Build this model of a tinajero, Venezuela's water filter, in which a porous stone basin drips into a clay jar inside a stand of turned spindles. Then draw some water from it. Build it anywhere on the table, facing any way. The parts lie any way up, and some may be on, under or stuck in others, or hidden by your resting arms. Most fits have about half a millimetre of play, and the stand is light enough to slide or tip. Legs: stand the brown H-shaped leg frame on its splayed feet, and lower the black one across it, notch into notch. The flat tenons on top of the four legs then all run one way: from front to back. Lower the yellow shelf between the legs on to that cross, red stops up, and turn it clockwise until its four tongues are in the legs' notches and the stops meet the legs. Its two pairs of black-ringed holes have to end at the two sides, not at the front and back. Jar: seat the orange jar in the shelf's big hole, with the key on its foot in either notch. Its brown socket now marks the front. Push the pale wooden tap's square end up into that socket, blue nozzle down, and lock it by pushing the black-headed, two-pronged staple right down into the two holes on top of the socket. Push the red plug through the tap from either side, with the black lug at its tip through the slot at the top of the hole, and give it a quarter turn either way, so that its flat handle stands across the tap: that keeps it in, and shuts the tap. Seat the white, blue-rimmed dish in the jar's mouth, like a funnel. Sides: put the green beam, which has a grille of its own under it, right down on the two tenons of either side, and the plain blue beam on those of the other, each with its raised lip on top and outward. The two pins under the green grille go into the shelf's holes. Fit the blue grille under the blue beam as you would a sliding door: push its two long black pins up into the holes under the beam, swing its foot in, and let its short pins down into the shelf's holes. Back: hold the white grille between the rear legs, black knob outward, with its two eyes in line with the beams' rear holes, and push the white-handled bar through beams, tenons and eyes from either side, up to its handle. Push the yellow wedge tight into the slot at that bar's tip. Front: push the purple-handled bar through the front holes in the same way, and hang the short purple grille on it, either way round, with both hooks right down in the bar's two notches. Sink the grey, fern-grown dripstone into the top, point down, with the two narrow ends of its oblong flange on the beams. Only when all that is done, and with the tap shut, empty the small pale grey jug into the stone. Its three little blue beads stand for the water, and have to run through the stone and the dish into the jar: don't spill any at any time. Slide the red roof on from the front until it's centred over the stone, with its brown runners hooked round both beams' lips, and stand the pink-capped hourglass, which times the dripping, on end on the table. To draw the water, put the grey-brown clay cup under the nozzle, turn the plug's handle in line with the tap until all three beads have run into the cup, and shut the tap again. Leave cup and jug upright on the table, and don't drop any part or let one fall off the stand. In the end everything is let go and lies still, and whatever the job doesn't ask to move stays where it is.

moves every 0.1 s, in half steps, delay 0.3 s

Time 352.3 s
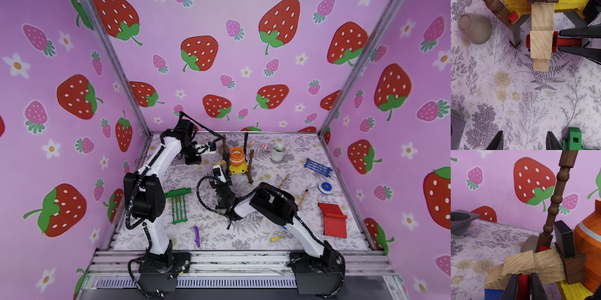C550 R493691388488496599598482511012 L469679390527592527520523405037

R499512494
R500512497
R500508497
R501506498
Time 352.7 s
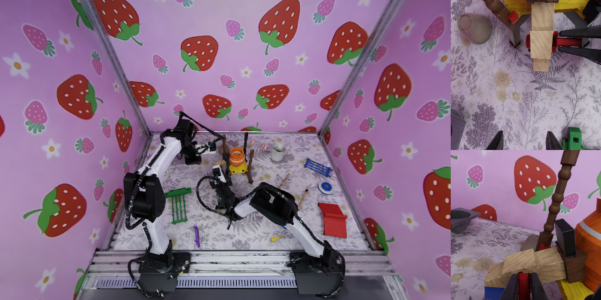C550 R493692388487497599597481512012 L469679390527592527520523405037

R501504498
hold
hold
hold
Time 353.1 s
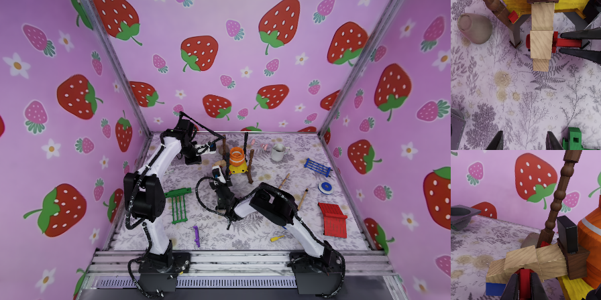C550 R493692387488497599597480512012 L469679390527592527520523405037

R503502502501498496500
R505500506500498493500
R504500505501496488500
R504496505501496486500
R501494506503496482500
R501490506503496482500
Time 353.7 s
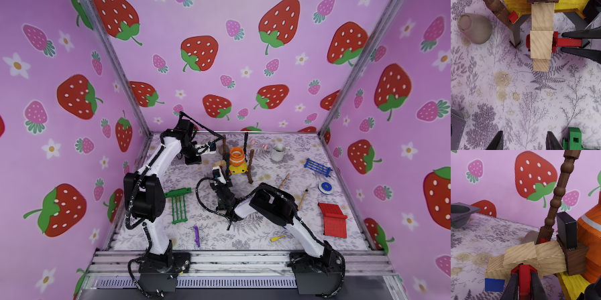C550 R493694387488498599597479512012 L469679390527592527520523405037

R498486506504496481500
R496486505504496481500
R495486504504496481500
R495488504504496481500
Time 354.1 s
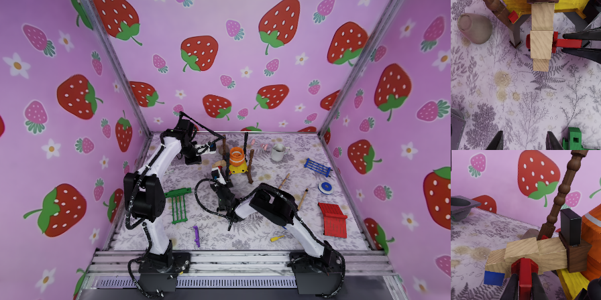C550 R494695386487499599595472513012 L469679390527592527520523405037

R495486504506496482500
R496486505506496482500
R496486505506496482500
R495486504506496482500
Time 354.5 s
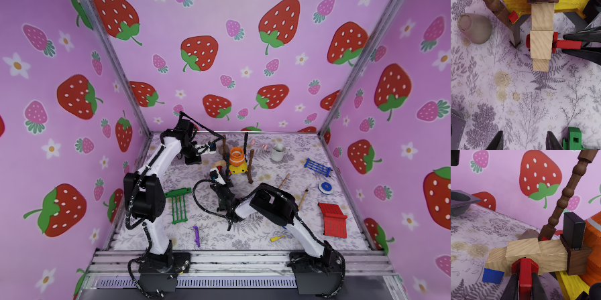C550 R493695386486500599592464513012 L469679390527592527520523405037

R495486504506496482500
R495486504506496482500
R496486505506496482500
R496486505506498482500
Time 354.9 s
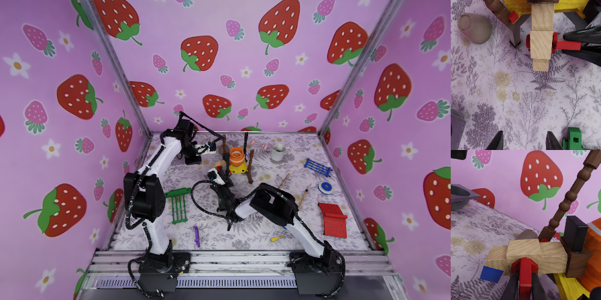C550 R494695386486500599589457512012 L469679390527592527520523405037

R495488504506498482500
R494488505506498482500
R495488506505498486500
R495488506503498492500
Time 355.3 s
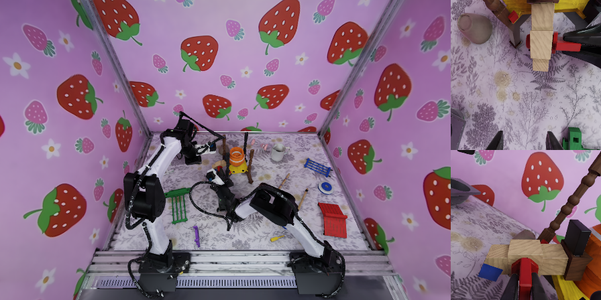C550 R493695386486500599585449512012 L469679390527592527520523405037

R494486505504496495500
R494488505
R495488504
R496488505
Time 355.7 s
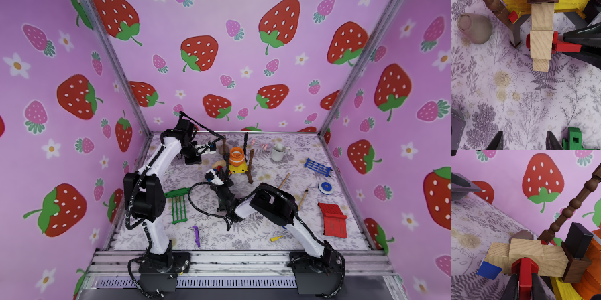C550 R493695386486500599583445511012 L469679390527592527520523405037

R495488504
R495488504
R494488501
R497488500
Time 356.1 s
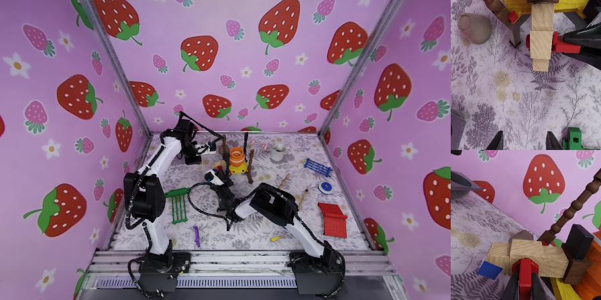C550 R493695386485500599581443512012 L469679390527592527520523405037

R497490500
R499492502
R500496500
hold
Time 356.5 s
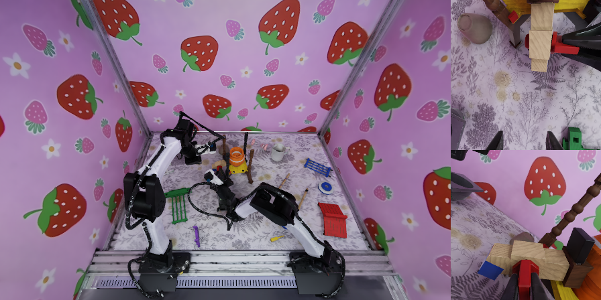C550 R493694387484499599581443513012 L469679390527592527520523405037

hold
hold
hold
hold
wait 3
